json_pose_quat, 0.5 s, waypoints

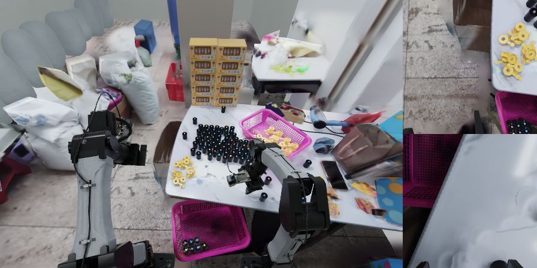R 291 -162 87, -8 23 -97, 95 30 -1, 63. L 276 276 318, 50 1 -87, 0 -100 0, 92. Camera -96 19 846, 68 2 -74, 3 -100 0
{"right": {"position": [0.291, -0.162, 0.087], "rotation": [0.103, -0.586, -0.801, -0.071], "gripper": 0.063}, "left": {"position": [0.276, 0.276, 0.318], "rotation": [0.003, -0.966, -0.001, -0.258], "gripper": 0.092}}

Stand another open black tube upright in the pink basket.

{"right": {"position": [0.351, -0.217, 0.069], "rotation": [0.087, -0.652, -0.751, -0.065]}, "left": {"rotation": [0.002, -0.966, -0.001, -0.259]}}
